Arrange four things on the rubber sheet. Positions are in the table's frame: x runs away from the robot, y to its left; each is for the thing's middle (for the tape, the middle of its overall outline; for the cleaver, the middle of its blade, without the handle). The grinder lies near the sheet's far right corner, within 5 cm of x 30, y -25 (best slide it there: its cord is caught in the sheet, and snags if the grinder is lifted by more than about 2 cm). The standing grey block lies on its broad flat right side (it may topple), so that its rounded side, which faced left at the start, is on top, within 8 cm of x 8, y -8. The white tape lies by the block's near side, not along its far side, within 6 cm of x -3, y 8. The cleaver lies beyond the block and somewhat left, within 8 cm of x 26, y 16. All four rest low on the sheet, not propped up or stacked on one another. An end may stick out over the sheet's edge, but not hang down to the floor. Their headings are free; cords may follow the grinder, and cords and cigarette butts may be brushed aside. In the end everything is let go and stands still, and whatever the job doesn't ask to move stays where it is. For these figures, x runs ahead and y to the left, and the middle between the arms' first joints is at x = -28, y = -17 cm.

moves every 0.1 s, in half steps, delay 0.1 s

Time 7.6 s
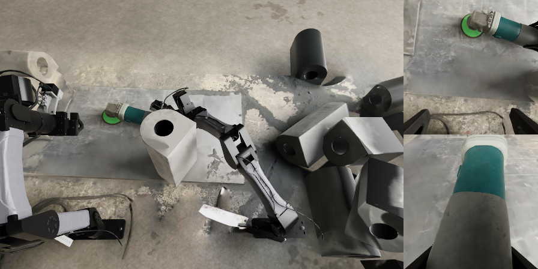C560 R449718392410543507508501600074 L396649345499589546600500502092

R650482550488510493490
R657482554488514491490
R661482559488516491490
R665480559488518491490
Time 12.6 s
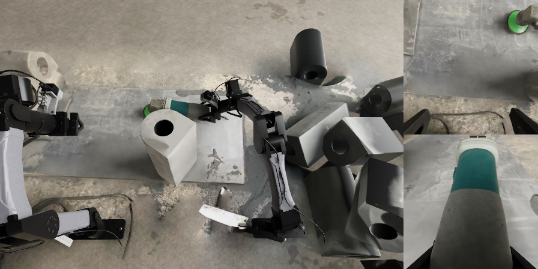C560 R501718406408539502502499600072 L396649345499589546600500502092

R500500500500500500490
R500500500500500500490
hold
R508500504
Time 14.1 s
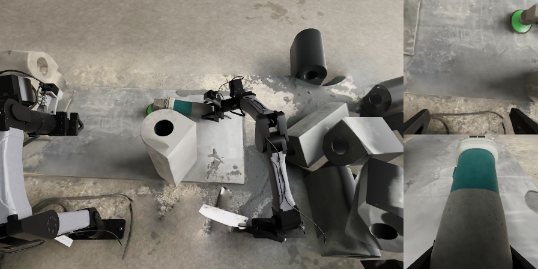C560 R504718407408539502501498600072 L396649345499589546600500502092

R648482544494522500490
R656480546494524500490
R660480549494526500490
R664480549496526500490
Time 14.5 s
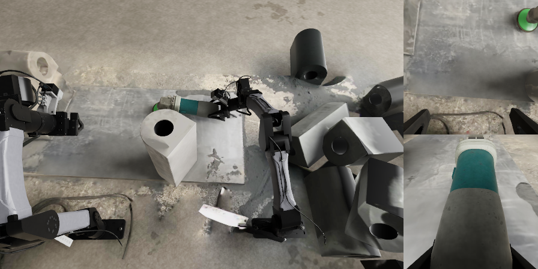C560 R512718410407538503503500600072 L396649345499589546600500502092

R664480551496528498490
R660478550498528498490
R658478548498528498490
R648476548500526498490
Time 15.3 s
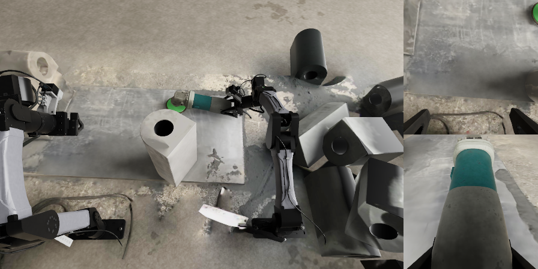C560 R527718415407537509510501600072 L396649345499589546600500502092

R568482538508526496490
R555488525506524494490
R543494514501522490490
R543494514499520488490
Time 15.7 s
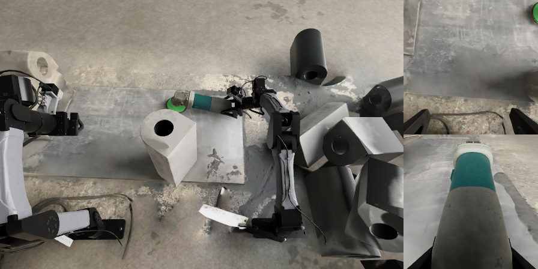C560 R527718415406532510511500599072 L396649345499589546600500502092

R545494516497520488490
R545494516495518486490
R545494516495518486490
R545494516495518486490
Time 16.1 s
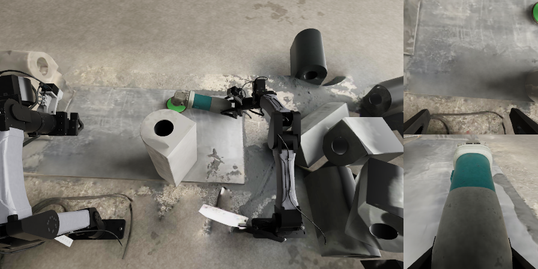C560 R527718415406532511512499599072 L396649345499589546600500502092

R545494516495518486490
R545494516495518486490
R543494516497516486490
R541494516499514488490
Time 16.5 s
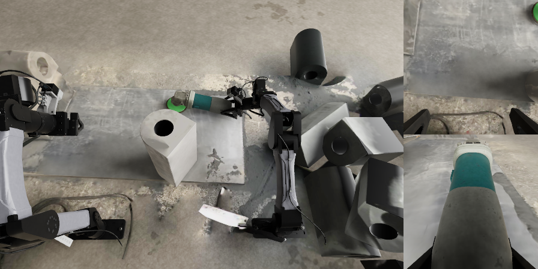C560 R527718415406532512513500599072 L396649345499589546600500502092

R541494516501514488490
R541494516501514488490
R541494518501514488490
R539494518501512488490
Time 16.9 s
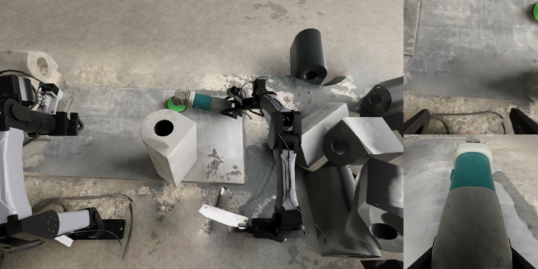C560 R527718415406533513514501599072 L396649345499589546600500502092

R539494518501512488490
R539494518501512488490
R539494518501512488490
R539494518501512488490
R539494518501512488490
R539494518503512490490
R500500500500500500490
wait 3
R504500502500500500521
R504500502500500500521
R502500502500500500519
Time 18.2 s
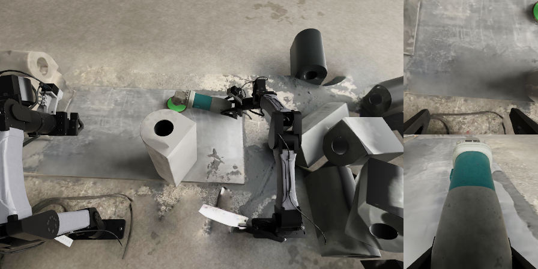C560 R530720416408536515517501599082 L396649345499589546600500502092

R475486485501490510500
R457482480503486512500
R459482480503486512500
R465482482503488512500
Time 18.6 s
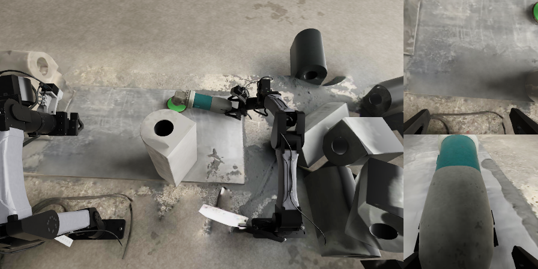C560 R534721418410539519521502598092 L396649345499589546600500502092

R469462482503488512500
R475446483501488510500
R495412484500492508500
R513378489500496508500
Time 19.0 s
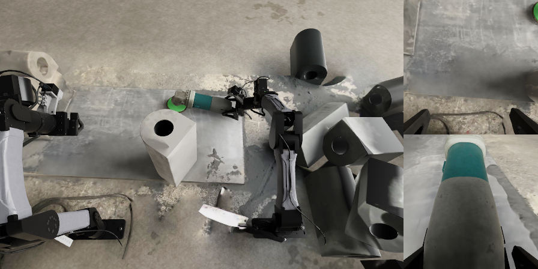C560 R530719417409537516517500598092 L396649345499589546600500502092

R516366471476504503500
R513366453452512499500
R511396439425534488500
R510428430403552479500
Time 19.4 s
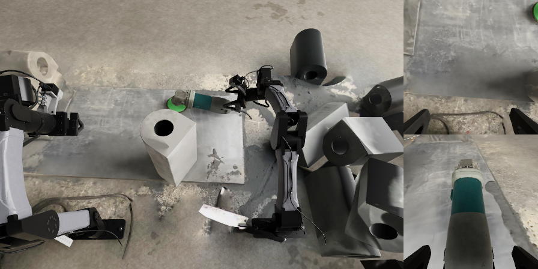C560 R530702416409538516519505598092 L396649345499589546600500502092

R502448426411564473494
R486458423427568472494
R478458423457566478482
R477444439487564481485
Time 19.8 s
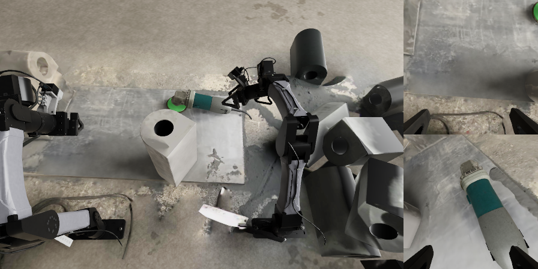C560 R528690402419555521545535582083 L396649345499589546600500502092

R485434449511562491479
R490426459526562497487
R494422458535564512481
R496418456541564522487
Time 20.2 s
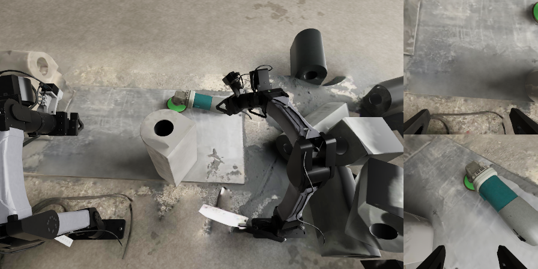C560 R522681387430559541565530569056 L396649345499589546600500502092

R501410450542564538480
R503400446543564552487
R507398434536560572479
R510398422531556588485
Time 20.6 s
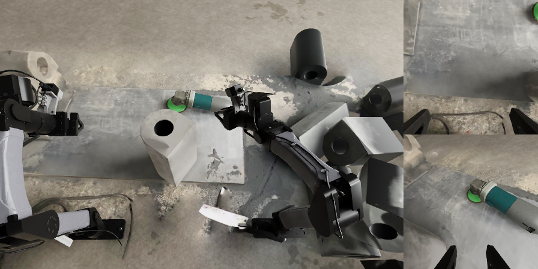C560 R518672371435540565576530557031 L396649345499589546600500502092

R507412412513546603478
R499424404498534612486
R479446407478518607488
R461466412463504598500
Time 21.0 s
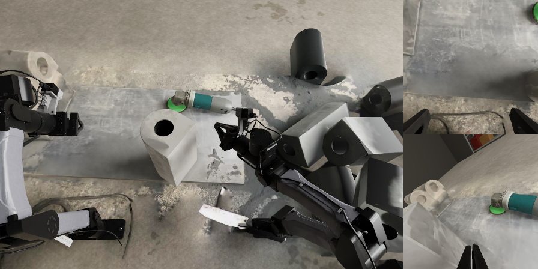C560 R513664352434510575564559549002 L396649345499589546600500502092

R450480429460494572500
R447494443461490552500
R460498462477492527500
R469508474487494509500
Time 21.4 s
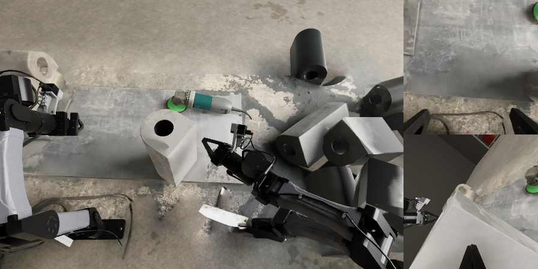C560 R501661336426500567536584540000 L396649345499589546600500502092

R484514495
R496512508498506500500
R501508514498508500500
R503506516500510500500
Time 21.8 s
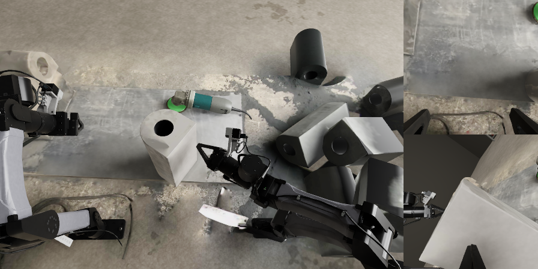C560 R498661332422501563532586539000 L396649345499589546600500502092

R503506516500510500500
R503506516500510500500
R503504512500508500500
R504500508
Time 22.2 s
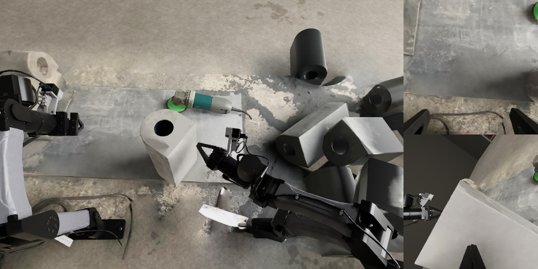C560 R498662333424501565534586538000 L396649345499589546600500502092

R502500504
R500500502
R500502500
hold
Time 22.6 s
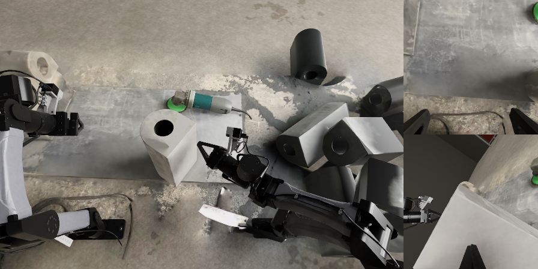C560 R498662334426500567534586538000 L396649345499589546600500502092

hold
R483492509502496504500
R465482520504494506500
R457488526502496504500
R458480528502498504500
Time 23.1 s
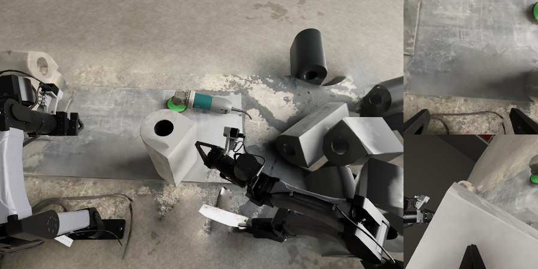C560 R496665336426503567536586536000 L396649345499589546600500502092

R469466522504498506500
R479464525504500506500
R483450525507500510500
R483440527509502515500
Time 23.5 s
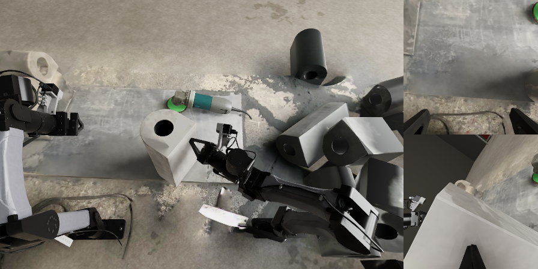C560 R492665339426504567536586536000 L396649345499589546600500502092

R480422533513502519500
R478406537515504523500
R476404531515500523500
R469400514517492523500
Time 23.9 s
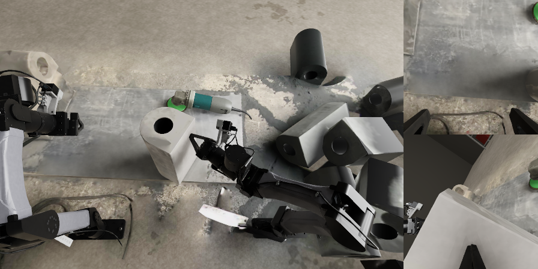C560 R492664344430503571538586534000 L396649345499589546600500502092

R457402488519472523500
R451404473519460521500
R448404467519446521500
R444404463521436521500
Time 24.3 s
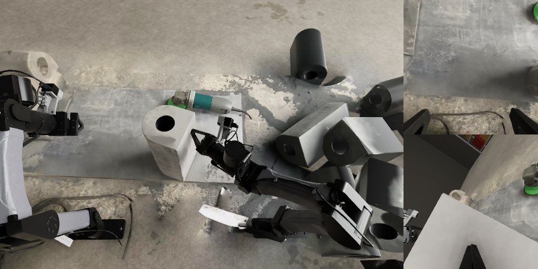C560 R493664348431504573539586533000 L396649345499589546600500502092

R444404465521430519500
R444406463523426519500
R444408463523426519500
R444410461523426517500
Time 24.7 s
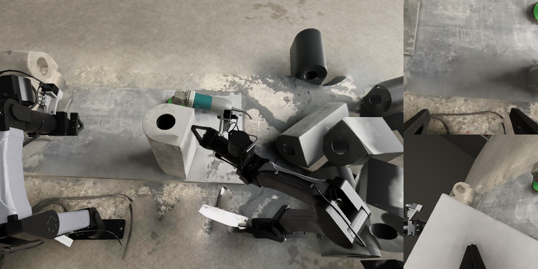C560 R493664351422504563534587536000 L396649345499589546600500502092

R444412459525426517500
R442416459525428515500
R440418455525426515500
R440422453525428515500
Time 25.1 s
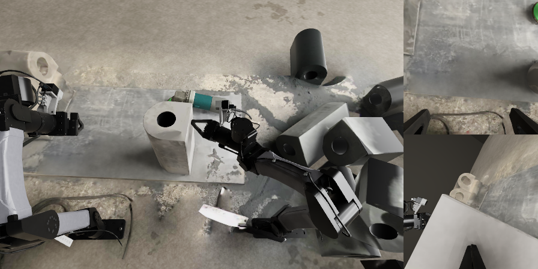C560 R492664357414504551527588539000 L396649345499589546600500502092

R437424449525426513500
R437428447523426513500
R433430442523424513500
R433434438523424511500
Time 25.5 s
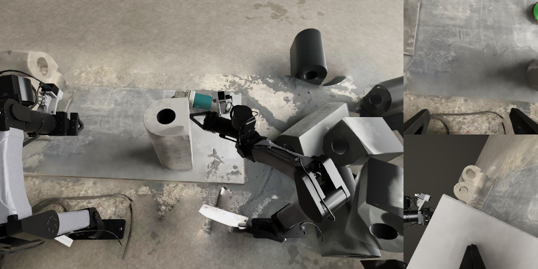C560 R490663363408503539521588542000 L396649345499589546600500502092

R430436430521422511500
R428438424521422511500
R426440420520420509500
R425442412520418509500
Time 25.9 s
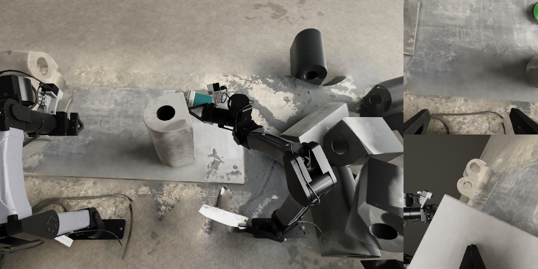C560 R488663369404503528515589544000 L396649345499589546600500502092

R423442408518416509500
R423444400518414509500
R422446394516412509500
R422446388516410509500
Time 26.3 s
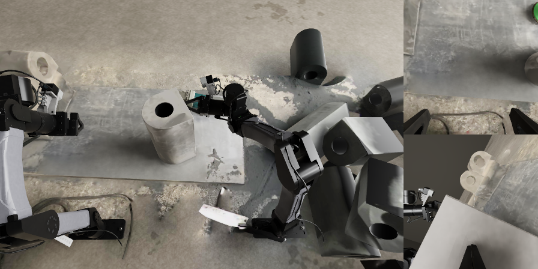C560 R483663374402502517510589545000 L396649345499589546600500502092

R422446382516410509500 L505492514509500511500
R423448374514408509500 L511484527517502521500
R421446370513408511500 L536472538530510530500
R419446368513408511500 L556460541544514536500
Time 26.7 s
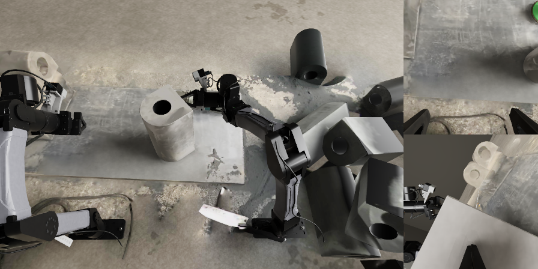C560 R479663379400502505504589545000 L398650347497588548600504498092

R421442366515412511500 L582452538558518539500
R423440364515418511500 L596446537568518540500
R429440362517426511500 L604444534574512532500
R433438362519432513500 L606442534581504524500
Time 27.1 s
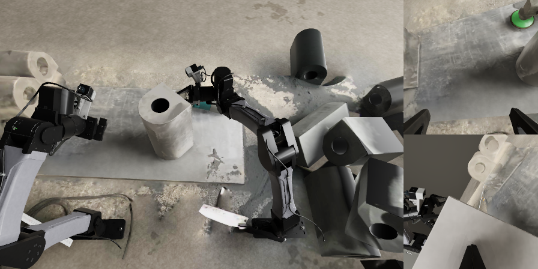C560 R475662382400501494498589546000 L417648349495575566595525479092

R445446375517438511500 L611440522588496509500
R454454389517444511500 L614436510592490495500
R461462404516450509500 L611436490589482477500
R468470418514456509500 L605434478586478460500
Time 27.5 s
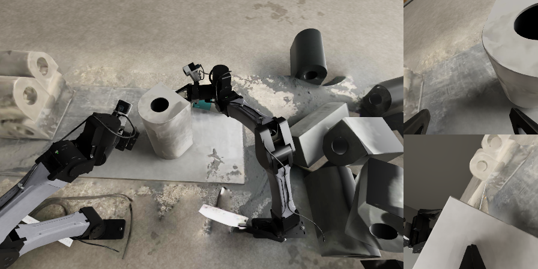C560 R474662383400501491496588547000 L442649347501549587587542476092

R474476433512462507500 L592440471575472446500
R479484449508470504500 L580450468563468437500
R484490467506478504500 L567460480552462431500
R487496483504486502500 L561474487542462428500
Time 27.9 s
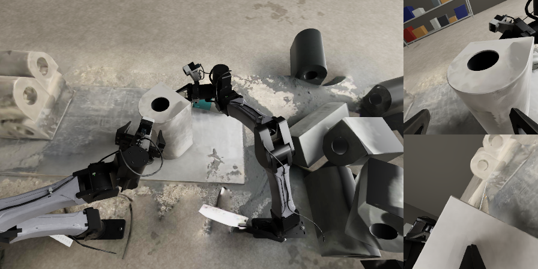C560 R474662383401500489495588547000 L462647340506518598593534488092

R498500504502496500500 L550490501534458430500
R509506522498504498500 L546500508528458433500
R526510541496506498500 L539516516521464447500
R543516562494508498500 L535524520514470461500
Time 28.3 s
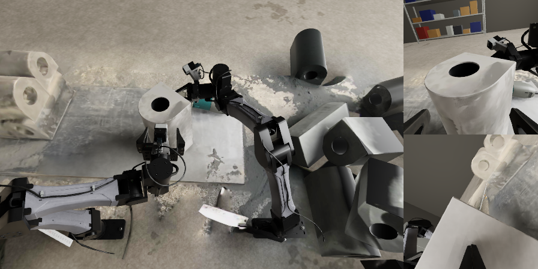C560 R474662383401500489494587548000 L474650341494503600599512506092

R550514573496506498500 L527518517509480476500
R554512577498506498500 L523514515505488490500
R538512548 L512502509502492494500
R519514519494496498500 L504494506502492494500
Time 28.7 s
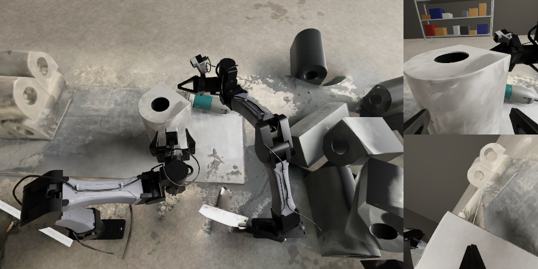C560 R480661394400499496497586551000 L480657343488501599599506512092

R508518500492492496500 L498488504502492494500
R502518498492492496500 L498490504502492496500
R502518498492492496500 L498492504502492496500
R502520498492492498500 L498492504502494496500
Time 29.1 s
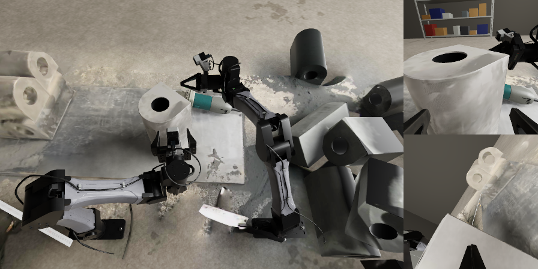C560 R481660396400499496497586551000 L480657343487501599599505513092

R504520498494494498500 L498494504502494496500
R504514500494496498500 L496496502
R502506500 L498498502
hold
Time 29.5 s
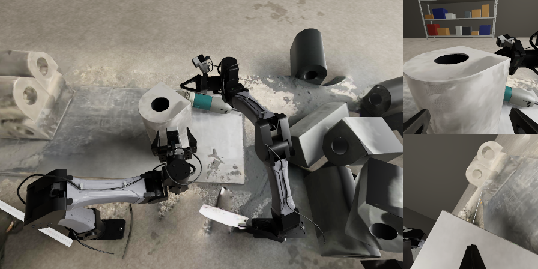C560 R481663395400500493497588548000 L480656343485500599599503515092

hold
hold
hold
hold
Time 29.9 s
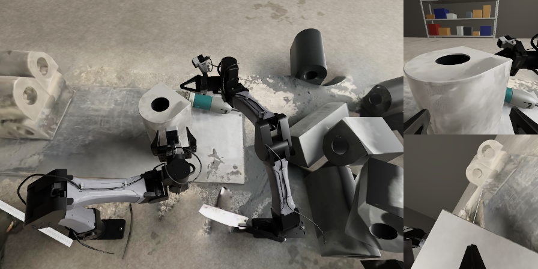C560 R481663395400500493496588548000 L480656344484500599599502516092

L492500504
L484498507500502502500
L467500510
L457502510
L460502506498506500500
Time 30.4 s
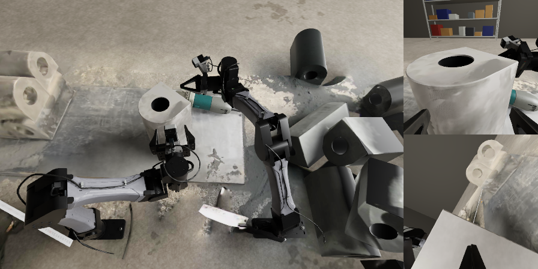C560 R481663395400500493496588548000 L477656345482500598598503518092

L470492502500508498500
L481492511500510498500
L487502523498510500500
L482506529498508502500
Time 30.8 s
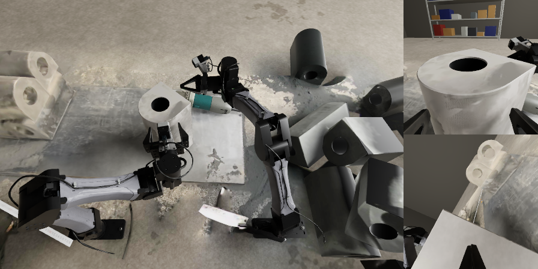C560 R481663395400500493496588548000 L473655347480500598598503520092

L478506529498504502500
L474504537
L469502550496502504500
L469498560496506502500
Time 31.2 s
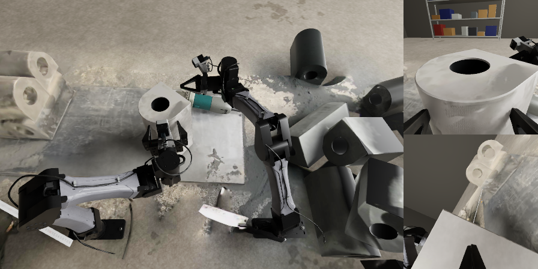C560 R481663395400500493496588548000 L472655349480500598598503520092

L468492572496506502500
L469486585496508502500
L473484589496510502500
L480490579496518502500
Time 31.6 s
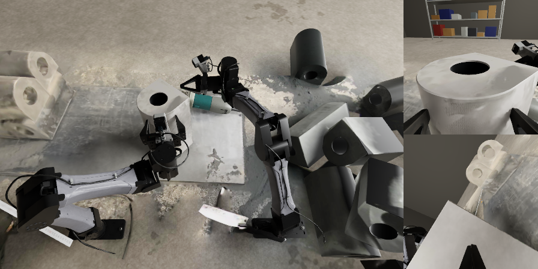C560 R481663395400500493496588548000 L470652354480500598598501520092

L484496567496524504500
L492506546494534506500
L498514530494544508500
L501522516492554508500
